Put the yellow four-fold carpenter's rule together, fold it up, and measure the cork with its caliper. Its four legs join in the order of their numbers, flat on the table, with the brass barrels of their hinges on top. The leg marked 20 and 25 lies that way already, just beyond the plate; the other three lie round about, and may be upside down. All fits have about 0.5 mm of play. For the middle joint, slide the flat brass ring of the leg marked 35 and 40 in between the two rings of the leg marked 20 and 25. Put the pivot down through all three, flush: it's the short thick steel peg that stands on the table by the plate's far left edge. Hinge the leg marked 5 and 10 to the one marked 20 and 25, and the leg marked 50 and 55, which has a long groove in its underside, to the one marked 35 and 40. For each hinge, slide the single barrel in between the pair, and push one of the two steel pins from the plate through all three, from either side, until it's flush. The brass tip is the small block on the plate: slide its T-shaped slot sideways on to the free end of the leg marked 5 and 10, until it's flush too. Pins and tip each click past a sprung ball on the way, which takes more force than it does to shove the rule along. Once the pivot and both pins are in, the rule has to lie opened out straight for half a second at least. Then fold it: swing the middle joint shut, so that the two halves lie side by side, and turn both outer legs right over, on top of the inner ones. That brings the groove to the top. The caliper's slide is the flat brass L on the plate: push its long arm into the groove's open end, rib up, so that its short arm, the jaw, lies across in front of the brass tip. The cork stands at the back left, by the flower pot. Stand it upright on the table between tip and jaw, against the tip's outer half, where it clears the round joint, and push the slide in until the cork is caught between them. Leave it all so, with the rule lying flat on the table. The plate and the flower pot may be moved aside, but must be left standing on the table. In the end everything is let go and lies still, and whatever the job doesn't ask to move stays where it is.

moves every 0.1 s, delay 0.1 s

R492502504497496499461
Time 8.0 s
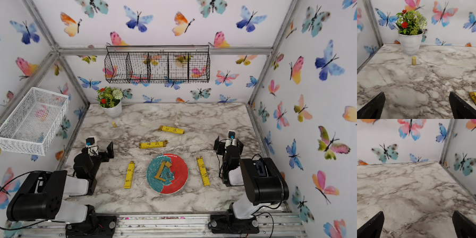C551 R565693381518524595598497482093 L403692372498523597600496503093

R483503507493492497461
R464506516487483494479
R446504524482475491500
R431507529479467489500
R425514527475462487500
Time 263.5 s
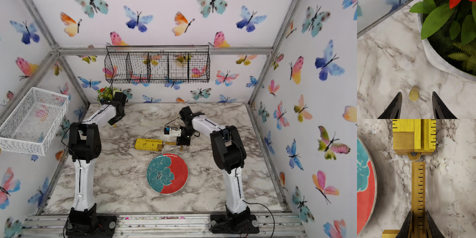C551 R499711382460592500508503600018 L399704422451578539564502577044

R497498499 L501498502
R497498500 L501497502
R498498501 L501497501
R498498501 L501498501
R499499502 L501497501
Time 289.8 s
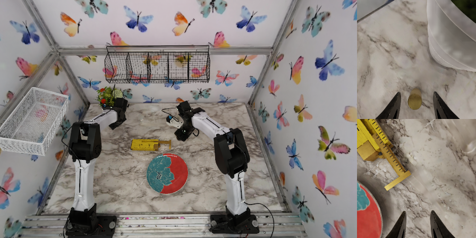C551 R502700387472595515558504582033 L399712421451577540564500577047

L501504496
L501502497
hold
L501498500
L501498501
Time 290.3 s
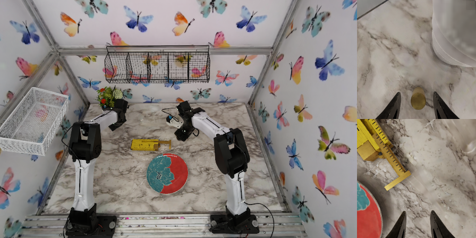C551 R502700387472595515558504582033 L398713420451578539564502577047

L501497501
L501498501
L500498501
L500498501
L500498501
L501498501
L501498501500500500495
L501498501500500500495
L500498501500500500494
L500498501500500500494
L500498501500500500494
L500498501500500500494
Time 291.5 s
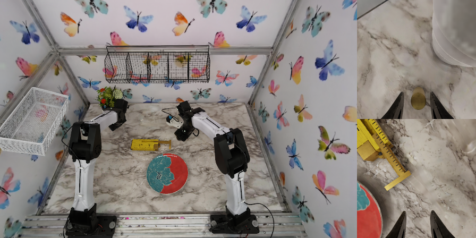C551 R502700387472595515558504582033 L398713420451578539564502577036

L500498500500500500494
L500499500500500500494
L500500500500500500494
L500500500500500500494
L500500500500500500494
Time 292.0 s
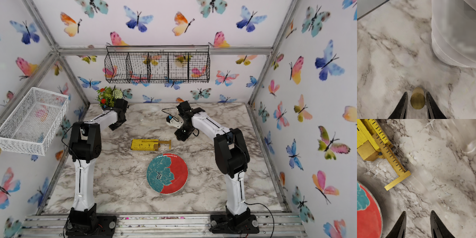C551 R502700387472595515558504582033 L398713420451578539564502577025

L500500500500500500494
L500499500500500500494
L500500500500500500494
L500499500500500500494
L500500500500500500495
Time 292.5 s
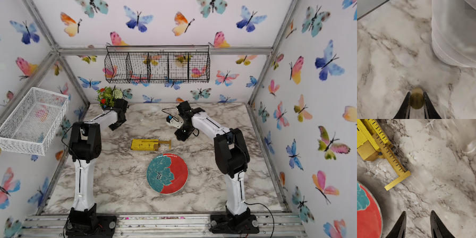C551 R502700387472595515558504582033 L398713420451578539564502577018

L500500500500500500495
R506500500 L500494500500500500507
R511500500500502500500 L500489500
R520500499500503500500 L500480500
R526501498500503500500 L500473500
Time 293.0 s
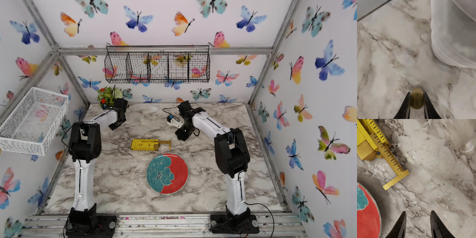C551 R504701387473595515559504580033 L398712420451578538564502577018

R525498497501503500500 L507473496498505499500
R520490499503502501500 L513474492496511498500
R510486501505500502500 L528480483491523497500
R503486500505499502500 L542486476486534495500
R500489499504499502500 L556496469482544495500
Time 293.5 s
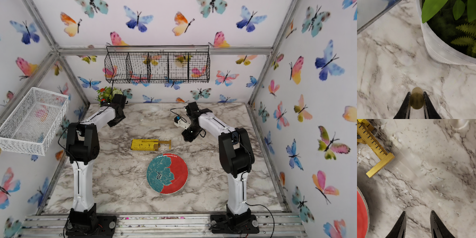C551 R512703387474596515563505578033 L403703417458581540574505568018

R499491498503499501500 L563501467481550494500
R499491498503499501500 L565504465483554494500
R499490498503499501500 L565504465485556493500
R499491499503499501500 L565503465488557492500
R499493500 L566500466491558491500
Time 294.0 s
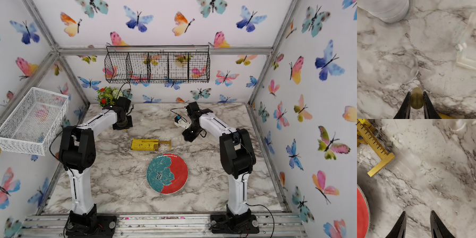C551 R512701387474595516563504578033 L425703406489592539599507512018

R499498500 L567500465495559491500
L568499464498560490500
R500503499 L568498465502559488500
L568496466505559486500
L568495467508558484500
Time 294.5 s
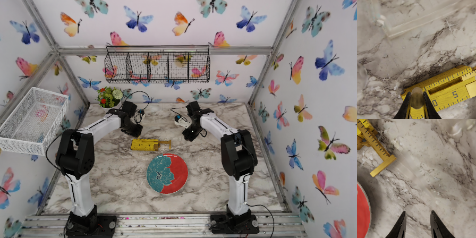C551 R512700387473595518562503578033 L448704393522593528584496447018

L569494466511558483500
L568492467514556481500
L566491467515554480500
L554490473514544482500
L542490479512535484500
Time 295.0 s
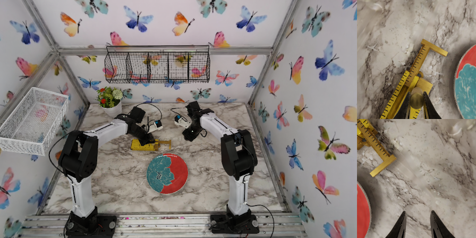C551 R512700387473595518562503578033 L471704382551585515536495407018

L527494485508523488500
L516497489504514491500
L510500491501509493500
L508501491500506494500
L507501492499505495500
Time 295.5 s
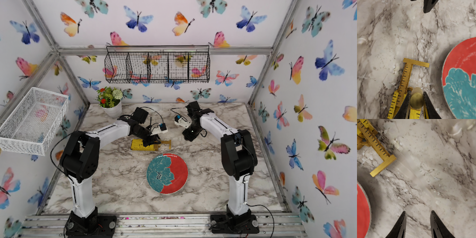C551 R512700387473595518562503578033 L476702380559580512520500402018

L506502492499505495500
L505500493499504496500
L504500495499503497500
L503500498
hold
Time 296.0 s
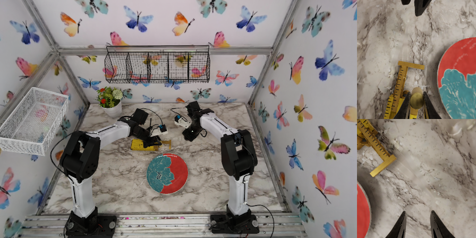C551 R512700387473595518562503578033 L477702378562578508516498401018

hold
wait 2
L499508500
L498514501
L497519500
L497517500
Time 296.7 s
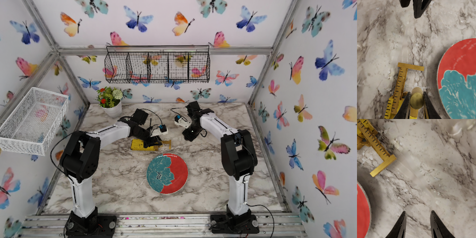C551 R512700387473595518562503578033 L477703378563577509516499401018

L497518500
L497516501
L497517501
L497518501
L497519500
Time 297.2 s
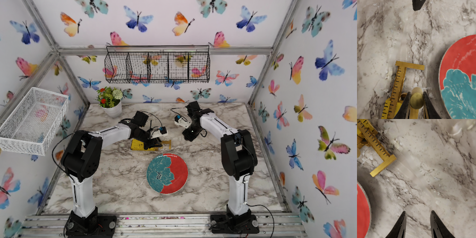C551 R512700387473595518562503578033 L477707378563577509515499401018

L496518500
L497515500
L497511500
L498509500
L497509499
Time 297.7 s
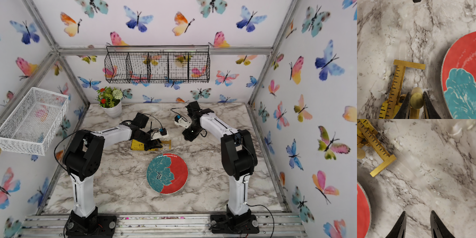C551 R512700387473595518562503578033 L477709378563577509515499401018

L497509499
L497509499
L497508499
L498506499
L499503500
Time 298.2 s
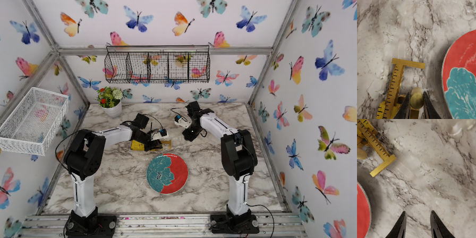C551 R512700387473595518562503578033 L477711378563577508515498401018

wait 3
L497501501
L494502501
L492503502
L491503502
L494501502
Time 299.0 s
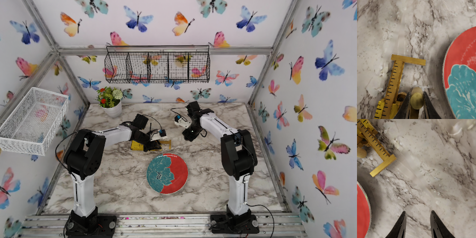C551 R512700387473595518562503578033 L475712378562578508516498401018

L497500500
hold
hold
L498500500
L497500500
L498500500
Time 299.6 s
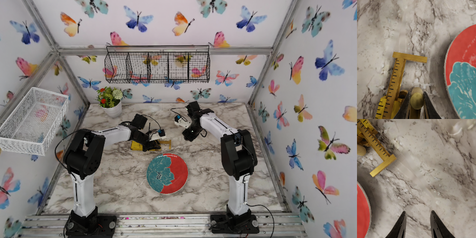C551 R512700387473595518562503578033 L475712378563577508515498401018

L498500500
L498500500
L498500500
L498500500
L498500500
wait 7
L498501500500499501517
L498501500500499501517
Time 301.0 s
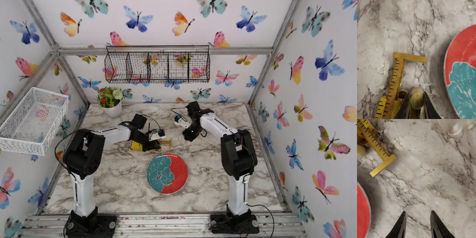C551 R512700387473595518562503578033 L474712378563577508515498401025

L500500500501500501510
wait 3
L500495500
L500490500
L500480500
L501470500
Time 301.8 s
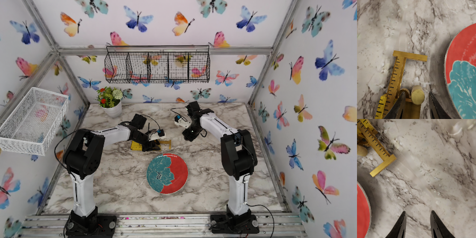C551 R512700387473595518562503578033 L474712378562578508515498401034

R497501500500494502495 L498465502
R493503500501489503495 L497461505502501497500
R485506500502477506494 L483465509503504494495
R479508500504467508494 L468471511503506492495
R472509501506459511494 L451477511503509490500
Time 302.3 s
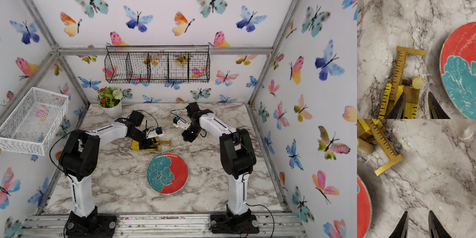C551 R509704385467594511549507587026 L466707379560580507516496401030

R468507504508456513494 L443480510503512488500
R467504505508461512494 L442483508503515487500
R468503503508468510494 L444489506502517486500
R474501499505479507494 L450501500500517487500
R479499497503487505494 L455506496499515488500
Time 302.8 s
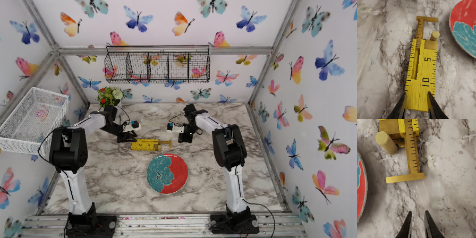C551 R500711387455589500509505599016 L437704387566575505508499400030

R484495498502492504494 L470510493499512489500
R489493501502495503495 L482512495500509490500
R493492503502497502500 L496510496500506491500
R494492503502498502500 L504507499501504492500
R495493502502498502500 L509500501501503493500
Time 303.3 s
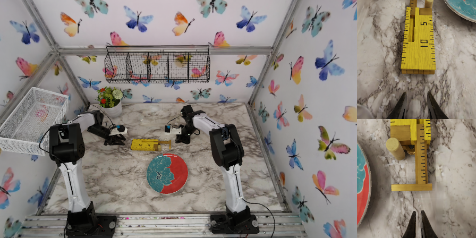C551 R497711386453588498504504600007 L424712385569573498500497400030

R495494501 L509496502501501493500
R495494501 L510496502500501493500
R496495501 L509496502500500493500
R497496501 L509496502500500493500
R499498500 L509496502500500493500
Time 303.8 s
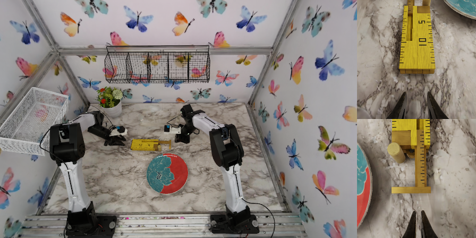C551 R496710386452588498502503600007 L425712385569572498498499400030

L508496502499500494500
L506497501499500495500
L504496501
L503496500
L501497500
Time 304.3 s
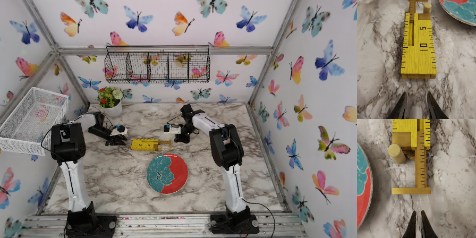C551 R496710386452587498502503600007 L426712386573568498498499400030

hold
hold
hold
hold
hold
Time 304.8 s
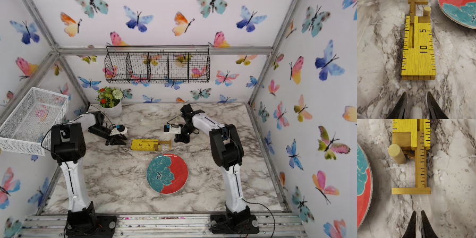C551 R496710386452587498502503600007 L427711385574568497498498400030

hold
R499505500 L500503500
R497510501 L501505499
R495515501 L503509499
R495521500498499499500 L505513499
R497521498497499499500 L506518498
R499520497497500499500 L507521497
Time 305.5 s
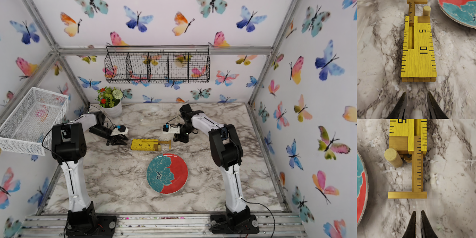C551 R494712387451587499501501600007 L428713385573568497497499400030

R498513498 L507519498
R497509498 L507515499
R494510496 L505510501
R491510496497500499500 L503508501
R489510496497501498500 L501506501
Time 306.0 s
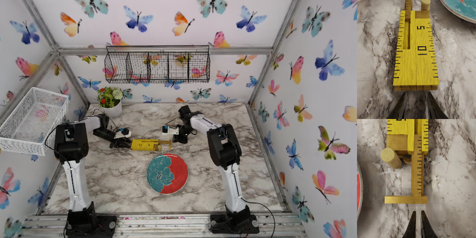C551 R492712387451587500500500600007 L431717385573568496497499400030

R487510498497501498500 L500505499
R486508500497502498500 L501505498
R488508501497502498500 L501505498
R491511498496502498500 L500503499
R494513497496502497500
